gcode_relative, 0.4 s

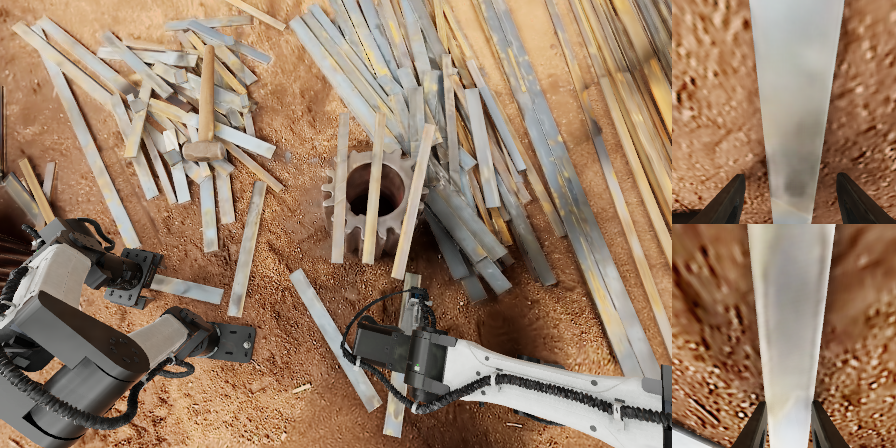R 25 -98 15, 0 1 -100, -8 -100 -1, 31. L 101 436 13, 0 -1 -100, 99 -11 0, 65. Camera 49 -5 727, 29 9 -95, 12 -99 -6

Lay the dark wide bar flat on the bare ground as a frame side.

T1 G91 G1 X-43.9 Y-18.1 Z49.7 A0.2 B0.0 C2.3 S0.0
T2 G91 G1 X0.0 Y0.0 Z0.0 A0.0 B0.0 C0.0 S64.1
